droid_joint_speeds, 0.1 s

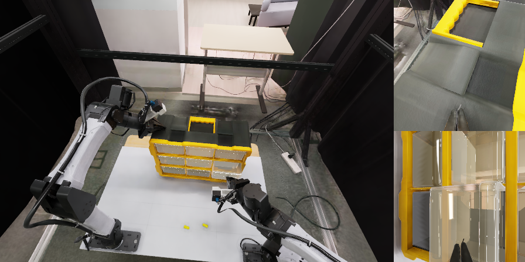R joints 46 43 23 -5 16 -70, 237 -134 171, 80 44 -41, 46 -1 89, 0. L joints -7 92 101 -65 46 49, 354 148 327, 32 -75 -58, -93 -36 -4, 0. Camera -86 -14 859, 63 4 -77, 9 -100 2

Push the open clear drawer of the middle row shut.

[-0.28, 0.31, -0.02, 0.46, -0.22, -0.27, 1.00, 0.03, 0.01, 0.02, -0.01, 0.05, 0.06, 1.00]
